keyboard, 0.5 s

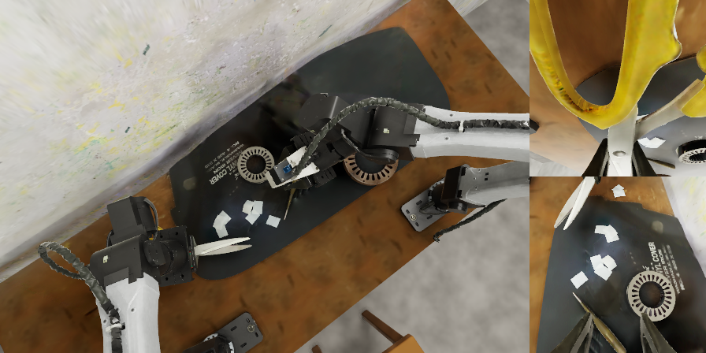R 40 645 117, -64 72 -28, -47 -8 88, 44. L -150 686 -35, 21 98 3, -18 1 98, 21. Camera 764, 0 98 18, 100 0 0

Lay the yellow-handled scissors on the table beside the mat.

R> d19 f27 w51 i2 q33 l5 x1 L> a88 f7 s94 x21
